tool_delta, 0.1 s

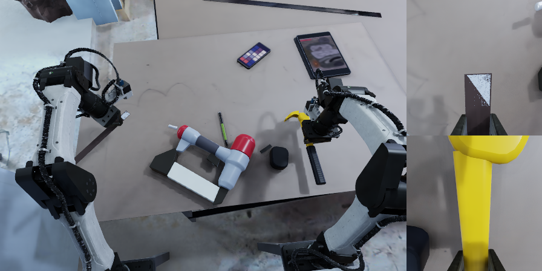R 359 723 308, 0 100 -6, 100 1 3, 23. L -300 648 354, 20 97 10, 77 -10 -63, 21. Camera 791, -2 91 42, 100 2 0

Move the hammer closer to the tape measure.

R501501506498504489477 L500500500500500500479
